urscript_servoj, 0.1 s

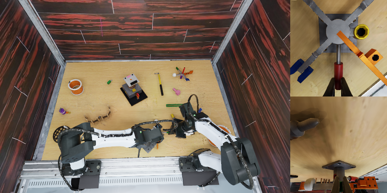R joints 17 71 31 -40 -29 111, 167 -172 46, 1 50 -86, -100 2 0, 6. L joints -75 104 64 -36 -8 -28, 117 -45 40, 19 -21 -96, -72 -69 0, 12. Camera -108 -8 936, 50 -3 -86, -3 -100 1
servoj([0.2948, 1.2322, 0.5390, -0.6970, -0.5086, 1.9288]) # right
rq_move(239) # right
servoj([-1.3104, 1.8073, 1.1160, -0.6201, -0.1395, -0.4847]) # left
rq_move(222) # left

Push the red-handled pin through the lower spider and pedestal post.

rq_move(255) # right
servoj([-1.3147, 1.7935, 1.1131, -0.5760, -0.1426, -0.4860]) # left
rq_move(255) # left
